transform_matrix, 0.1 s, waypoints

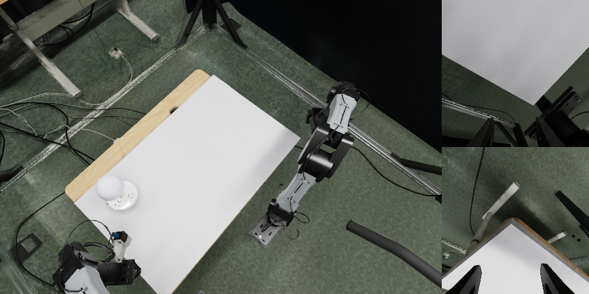R 111 -571 95, 17 9 -98, -71 70 -6, 64. L 239 224 105, -24 -21 -95, -67 -66 32, 46. Camera 56 8 1042, 26 -28 -92, -74 -67 0
right matrix: -0.686 -0.707 0.170 0.111 -0.703 0.705 0.093 -0.571 -0.185 -0.056 -0.981 0.095; gripper: 0.064
left matrix: 0.697 -0.675 -0.244 0.239 -0.717 -0.663 -0.213 0.224 -0.018 0.324 -0.946 0.105; gripper: 0.046

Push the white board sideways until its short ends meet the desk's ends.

done
